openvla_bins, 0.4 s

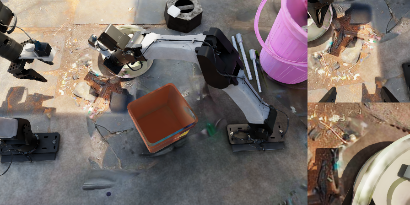R -174 -152 862, -51 5 86, 48 -81 34, 15. L -345 -101 707, 50 41 77, -12 91 -40, 63. Camera 781, 1 -40 -92

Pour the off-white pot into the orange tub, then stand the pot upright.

129 118 105 129 128 128 0 128 128 128 128 128 128 167
